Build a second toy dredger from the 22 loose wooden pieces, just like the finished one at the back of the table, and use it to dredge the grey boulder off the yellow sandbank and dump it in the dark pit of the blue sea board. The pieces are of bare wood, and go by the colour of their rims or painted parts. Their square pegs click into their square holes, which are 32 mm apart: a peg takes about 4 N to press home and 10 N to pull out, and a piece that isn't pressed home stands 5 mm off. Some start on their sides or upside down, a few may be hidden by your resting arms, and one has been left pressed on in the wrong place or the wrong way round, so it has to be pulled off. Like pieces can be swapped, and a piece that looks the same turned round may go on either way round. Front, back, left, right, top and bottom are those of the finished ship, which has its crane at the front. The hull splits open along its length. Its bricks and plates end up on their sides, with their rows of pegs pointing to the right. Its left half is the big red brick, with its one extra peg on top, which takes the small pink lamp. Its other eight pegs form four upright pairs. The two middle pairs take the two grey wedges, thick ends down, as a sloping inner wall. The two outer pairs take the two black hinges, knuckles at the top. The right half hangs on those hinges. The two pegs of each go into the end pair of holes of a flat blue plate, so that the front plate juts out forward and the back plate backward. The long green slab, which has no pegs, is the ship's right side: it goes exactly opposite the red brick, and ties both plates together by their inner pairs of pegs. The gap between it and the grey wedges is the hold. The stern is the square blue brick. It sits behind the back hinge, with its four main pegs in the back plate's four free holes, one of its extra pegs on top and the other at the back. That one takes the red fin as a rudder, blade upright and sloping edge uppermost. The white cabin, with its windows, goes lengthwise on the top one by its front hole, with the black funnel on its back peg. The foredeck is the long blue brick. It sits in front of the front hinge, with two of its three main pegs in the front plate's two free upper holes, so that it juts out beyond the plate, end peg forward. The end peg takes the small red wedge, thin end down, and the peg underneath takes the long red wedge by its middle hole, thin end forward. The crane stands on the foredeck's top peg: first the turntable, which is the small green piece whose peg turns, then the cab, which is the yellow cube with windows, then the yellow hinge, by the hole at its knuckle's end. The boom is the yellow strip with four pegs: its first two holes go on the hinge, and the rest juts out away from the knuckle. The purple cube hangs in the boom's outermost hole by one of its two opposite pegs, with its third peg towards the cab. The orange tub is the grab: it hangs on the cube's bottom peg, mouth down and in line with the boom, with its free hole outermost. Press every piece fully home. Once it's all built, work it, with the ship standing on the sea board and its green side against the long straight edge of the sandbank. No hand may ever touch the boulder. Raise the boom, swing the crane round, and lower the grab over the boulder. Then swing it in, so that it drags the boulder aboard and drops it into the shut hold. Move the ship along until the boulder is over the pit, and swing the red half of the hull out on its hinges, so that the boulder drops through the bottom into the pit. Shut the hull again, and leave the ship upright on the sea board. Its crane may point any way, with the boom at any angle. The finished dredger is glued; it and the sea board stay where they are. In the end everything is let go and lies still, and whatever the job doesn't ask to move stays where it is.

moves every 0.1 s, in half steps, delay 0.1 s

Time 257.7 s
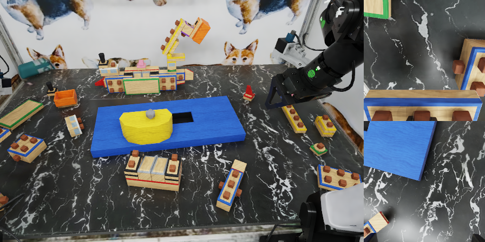C541 R557585363471589535590513542079 L374606363502600495599497485013

L526452508506436506490
L524454507507436504490
L523456505507436504490
L523458505506436506490
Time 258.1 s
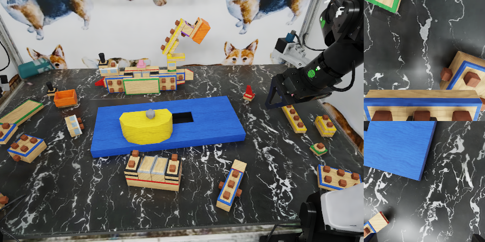C541 R557585363471589535590513542079 L377605364503600495599498510013

L526458505506438506490
L526460505506438506490
L524462504506436506490
L523464502506436506490
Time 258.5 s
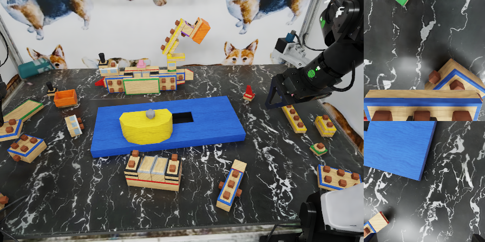C541 R557585363471589535590513542079 L381604365502600495591500541013

L524466501506436506490
L524470501506436506490
L524474498504436504490
L524480498504436504490
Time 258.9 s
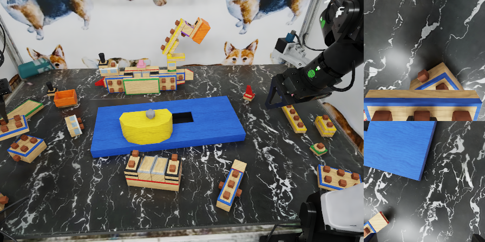C541 R557585363471589535590513542079 L384603366502600496578501562013

L523482500504436504490
L523486500506436506490
L521486504506438506490
L517490503507448507490
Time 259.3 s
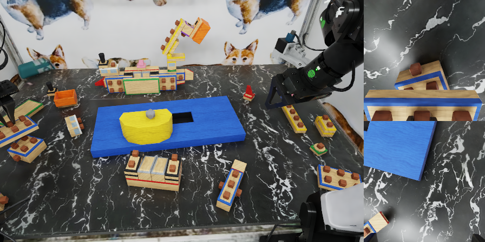C541 R557585363471589535590513542079 L388605365503600494558503582013

L510492504507458507490
L507494501507468507490
L504492504507474507490
L506490506507476507490
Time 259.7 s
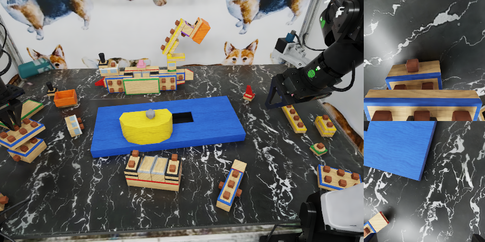C541 R557585363471589535590513542079 L390608365504600494542504591013

L506488506507478507490
L504486504507482507490
L501482504507488507490
L500478503507492507490
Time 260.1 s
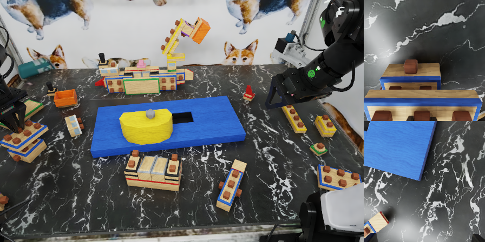C541 R557585363471589535590513542079 L391610365503600495536504593013

L499474504509496506490
L500474503506496506490
L499474501506498506490
L499474501506498506490
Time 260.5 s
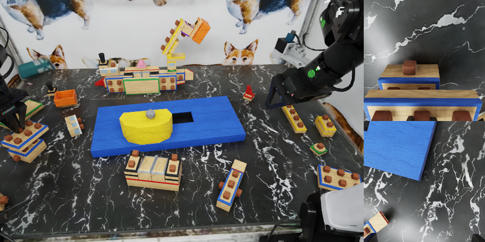C541 R557585363471589535590513542079 L391610365503600496535503594013

L500474500506498506490
L499474501506498506490
L500474500506498506490
L500474500506498506490
L499474501506498506490
L500474500506498506490
L500474500506498506490
L500474500506498506490
L499474501506498506490
L499474501506498506490
L500478500504498504490
L500482500
L500484500
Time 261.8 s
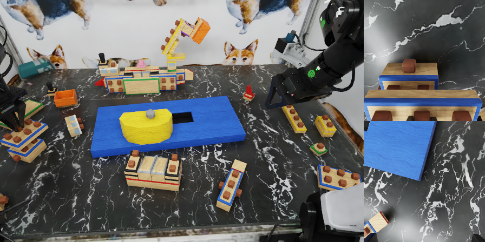C541 R557585363471589535590513542079 L391609365503600497534502594013

L500484500
L500484500
L500484500
L500484500
L500484500
L499488499
L496492499
L496494499
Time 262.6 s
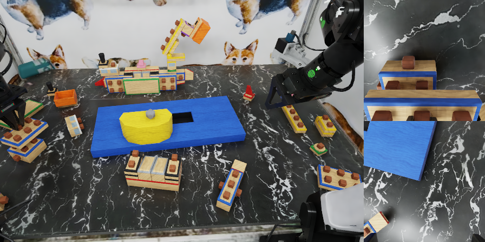C541 R557585363471589535590513542079 L391608366502600498534501594013

L496494499
L496494499
L496494499
L496494499
L496494499
L496496501
L496496501
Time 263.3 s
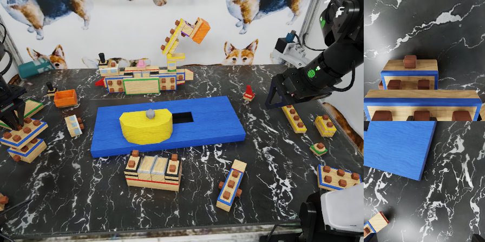C541 R557585363471589535590513542079 L391607365502600498534501594013

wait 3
L500504503501498501490
L503508503503496503490
L503514503
L501520501
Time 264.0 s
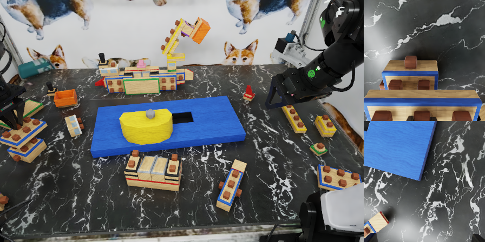C541 R557585363471589535590513542079 L391607365501600499533501594013

L500524500
L499522501
L499516501
L500516500
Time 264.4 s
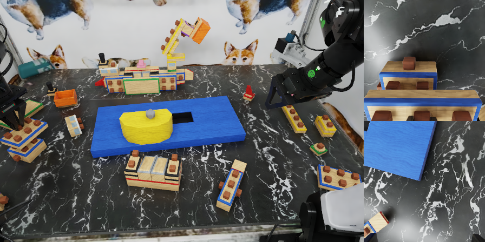C541 R557585363471589535590513542079 L391608366500600500532500595013

L500516500
L501516499
L501514499
L500514497
L500514497
L501516499
L501516499
L501514499
L500514497
L500514497
L500516497
L500516497
L500514497
L500514497
L500514497
L500514497
L500514497
L501512499
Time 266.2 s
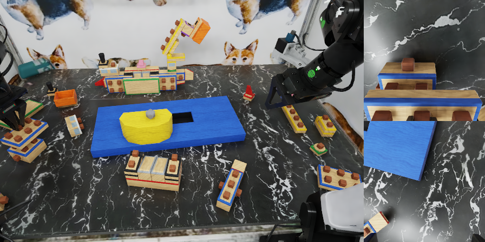C541 R557585363471589535590513542079 L391608365500600499532501595013

L500508500
L499506501
L500506500
L500506500
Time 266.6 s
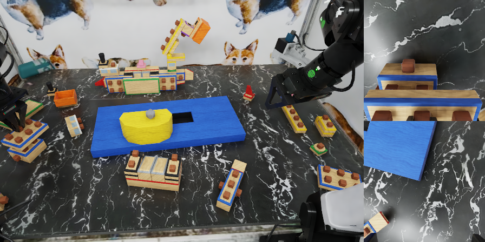C541 R557585363471589535590513542079 L391609366500600500532500595013

L500506500
L500504500
L500504500
L500508500
L500510500
L501512499
L500512497
L500510500
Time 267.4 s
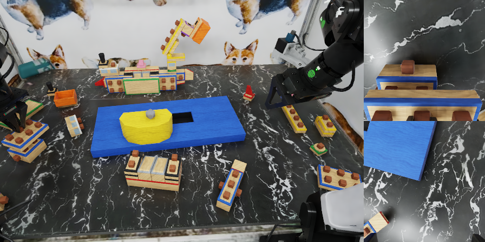C541 R557585363471589535590513542079 L391610365500600500532500595013

L500506500
L499508501
L500510500
L500514500
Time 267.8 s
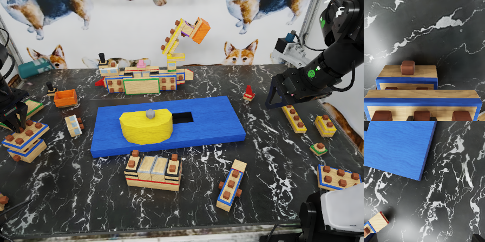C541 R557585363471589535590513542079 L391610366500600500532500595013

L500516500
L500512500
L500510500
L500510500
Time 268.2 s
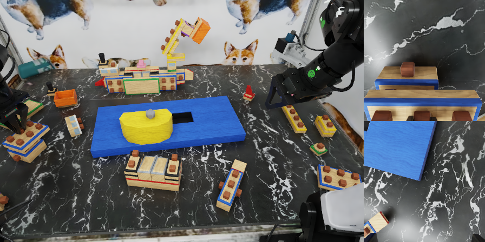C541 R557585363471589535590513542079 L391611365500600500532500595013

L500510500
L500508500
L500508500
L500508500
L500508500
L500508500
L500508500
L500508500
L500506500
L500506500
L500506500
L500504500
L500504500
L500504500
L500504500
L500504500
hold
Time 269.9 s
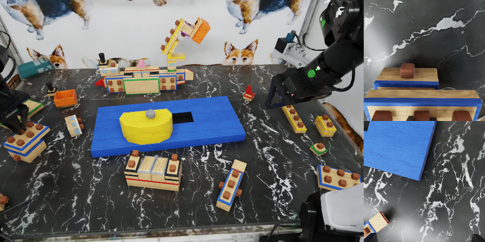C541 R557585363471589535590513542079 L391612365500600499532500595013

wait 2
L501520496496502499490
L500536494493502499490
L501546493491502497490
L501554490489502497490
L503560486486502497490
L503566483486502497490
L501562482486502497490
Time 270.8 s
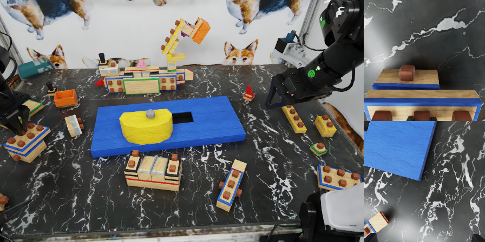C541 R557585363471589535590513542079 L391613365500600499532501595013

L502566480486502497490
L502570480483502497490
L502574477483502497490
L502580474482502496490
L502580474482502496490
L504580476482502496490
L504578476483502497490
L504576476483502497490
L504576476483502497490
L504578476483502497490
L502578474483502497490
L502578474483502497490
L502578474482502496490
L502576474480502498490
L502574474480502498490
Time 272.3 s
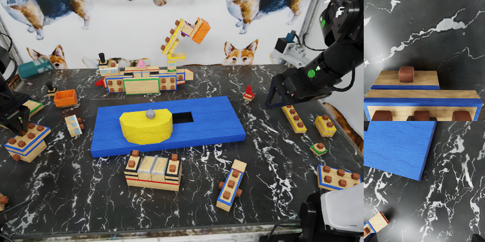C541 R558585363471589534590514541078 L391613366500600499532501595013

L504572476483502497490
L502572474483502497490
R506484525493512502495 L501560479484500499490
R512470551486524500495 L501550482487500499490
R514468555487524499500 L501550482487500499490
R515478559484532496494 L501542484489500497490
R517490558479538496494 L501532487490500499490
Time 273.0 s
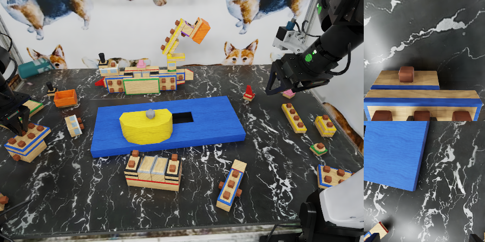C541 R559581371473590533593516533071 L391613366500600499532501595013

R514494552482534496500 L503530486490500499490
R515502559482536496494 L501520493493500499490
R514508561480540495494 L500508497497500500490
R512506556484534493500 L500506497
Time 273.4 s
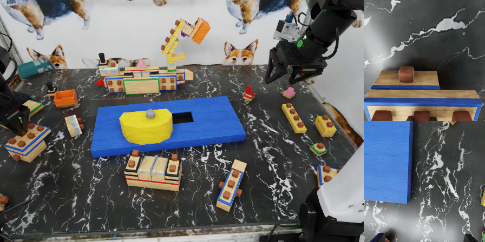C541 R560580384480594528598517514063 L391613366500600499532501595013

R511516561484538493494 L500496497
R512522562483540492494 L500486497
R510518559486536492500 L500482497
R508530564487538490500 L500466497
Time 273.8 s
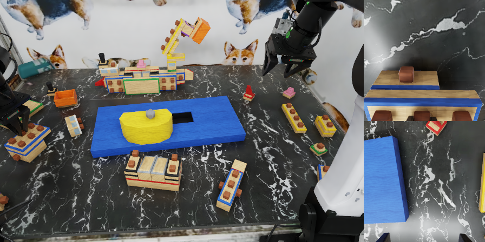C541 R561583395486596525599515497057 L391613366501600498532501595013

R507536559486542489500 L500450497
R507532556488538489500 L500448497
R507540559488540489500 L501438496
R507548556488542489500 L503430491
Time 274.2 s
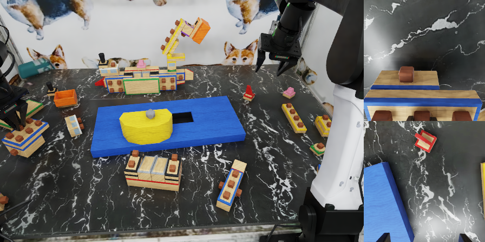C541 R560589405493597521597512479057 L391607367500600499532501595013

R505546555491540489500 L503428491
R501556554493540487500 L503428489
R501560551491540486500 L504430482
R502558552494538486500 L505432480
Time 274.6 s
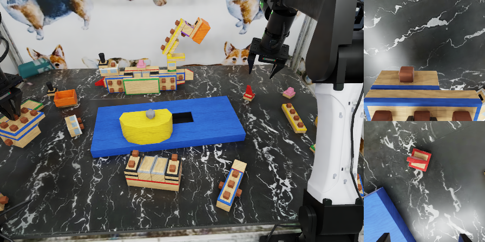C541 R559596413499598519593508465057 L390599368500600499532501595013

R506544534496530487500 L504448482
R507540521496526487500 L504466482
R509534517497522489500 L504480482
R507536521500518489500 L503482486
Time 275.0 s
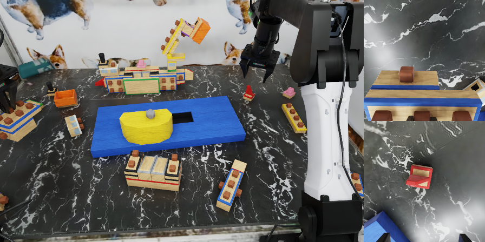C541 R559602418504598517588504453057 L391594367501600498533502595013

R505540518498516490500 L501482490
R505536518498514490500 L501482493
R505530518500512492500 L501482493
R506524520501510490500 L500484494
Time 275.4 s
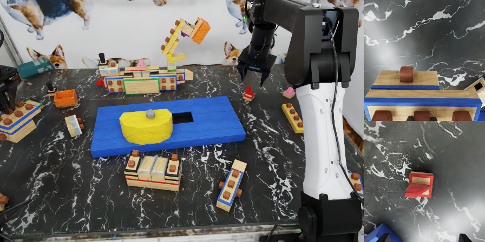C541 R558607420506599515586502448057 L391594366501600497533503594013

R506522517501510490500 L500484497
R506522517501510490500 L500484497
R505524515500510492500 L500484497
R506520511500508492500 L500484497
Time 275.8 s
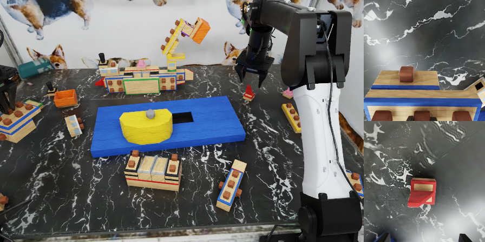C541 R558610422508598515583502445057 L391594366501600497533503594013

R507514510500506492500 L500484497
R507510507500504492500 L500484497
R507510507500502492500 L500486497
R507512504498502493500 L500488497
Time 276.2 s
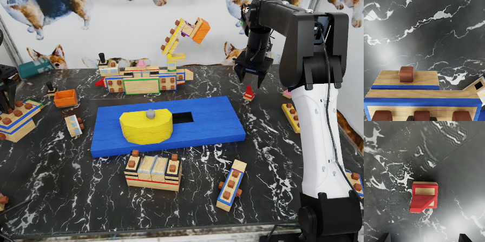C541 R558610423509598516583502444057 L391593366501600497533503594013

R506512503498502493500 L501490499
R506512503498502493500 L501490499
R506512503498502493500 L500492500
R506512503498502493500 L500492500
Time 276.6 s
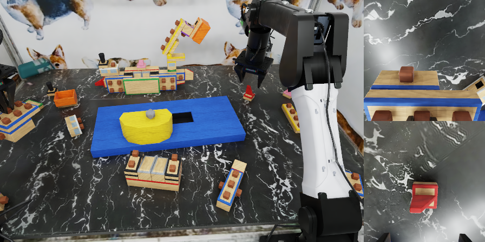C541 R558610423509598516583501444057 L391593366501600496533503594013

R506512503498502493500 L500492500
R506512503498502493500 L500492500
R506508503 L500492500
R504502501 L500492500
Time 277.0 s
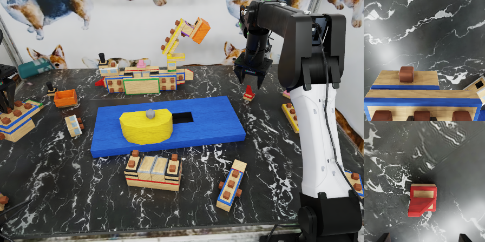C541 R558612423511598514583499444057 L391593366501600497533503594013

R503496503 L500496500
R501496501
R501496501
hold
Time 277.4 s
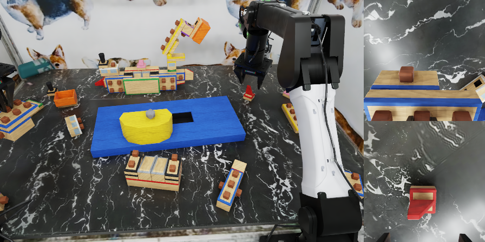C541 R559611423512598515582499443057 L391592366500600498533502595013

hold
R504522504500502500500
R506540508500504500500
R509556511500506500500
R510556504497506500500
R511550503
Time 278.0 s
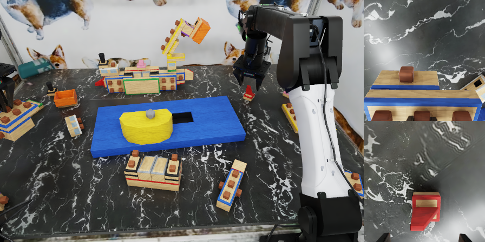C541 R559617424512598515582499442057 L391592366500600498533502595013

R510538504
R510534504
R510534501
R510534498
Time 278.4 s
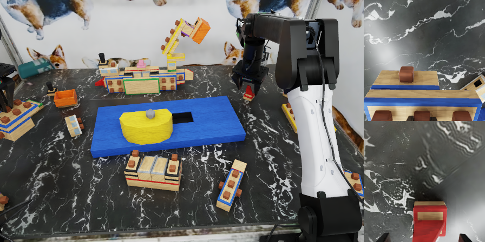C541 R558621426512598516581500442057 L391592366500600498533502595013

R510532498
R511532497
R511528497
R511526494
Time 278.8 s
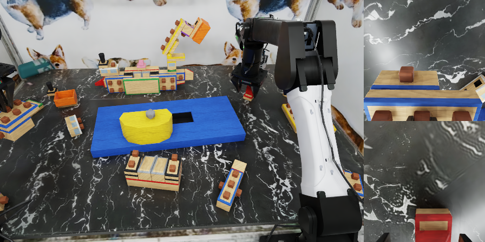C541 R558623426512598516581500442057 L391592366500600498533502595013

R513522496
R511520494
R513518493
R511516491
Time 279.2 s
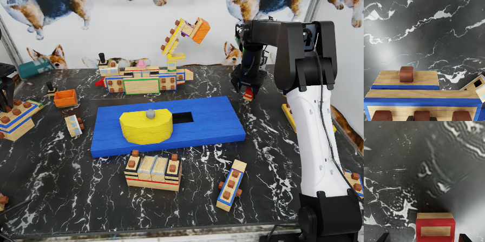C541 R558624427512598517581500442057 L391592366500600498533502595013

R511516491
R513516490
R513516490
R511516491
R511514491
R511514491
R511514491
R511514491
R511514491
R511512494
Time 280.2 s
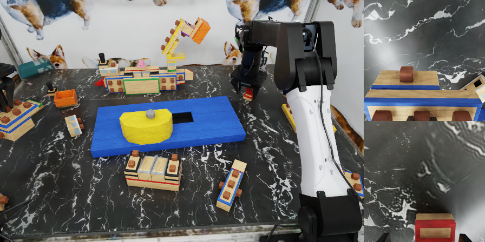C541 R558624426512598516581500442057 L391592366500600498533502595013

R511512494
R511510494
R511508494
R511508494
R511508494
R511508494
R511508494
R511508494
R510506496
